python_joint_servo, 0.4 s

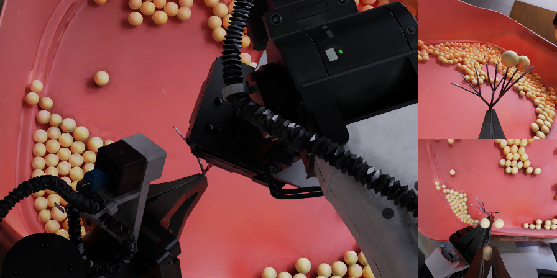R joints 18 97 91 -72 -14 38, 322 -82 173, 12 29 -95, -29 -90 -31, 10. L joints -39 102 25 62 5 -16, 314 -49 76, 68 -68 -26, -62 -73 29, 0. Camera 132 -74 792, 30 2 -95, 1 -100 -1
right.servo_j([0.321, 1.691, 1.592, -1.258, -0.237, 0.660])
right.gripper.move(0.010)
left.servo_j([-0.688, 1.786, 0.428, 1.090, 0.094, -0.284])
left.gripper.move(0.000)

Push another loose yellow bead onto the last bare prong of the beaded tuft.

right.servo_j([0.331, 1.709, 1.557, -1.230, -0.228, 0.675])
right.gripper.move(0.000)
